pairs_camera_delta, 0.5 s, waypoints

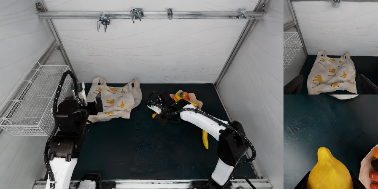R 110 130 896, -21 28 94, 59 -73 35, 60. L -230 3 647, -2 -64 77, 100 -1 2, 93. Camera 902, 1 -65 -76

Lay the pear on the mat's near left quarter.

R: position x=-181 y=+69 z=-38 rotation rx=+13.6 ry=-6.8 rz=-18.5 grip=-7 | L: position x=+0 y=+0 z=+0
